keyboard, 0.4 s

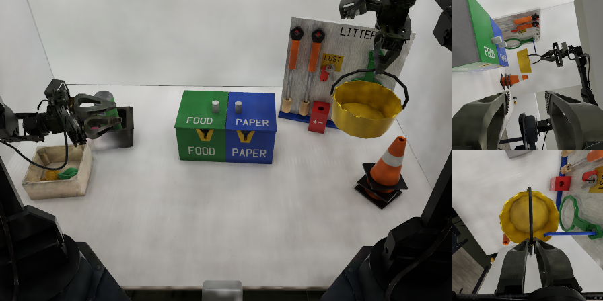R 332 400 667, -1 100 1, 31 0 95, 6. L -253 479 609, 97 0 24, 5 -98 -20, 43. Camera 697, 0 70 72, 100 0 0

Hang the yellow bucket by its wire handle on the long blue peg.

R> f1 x6
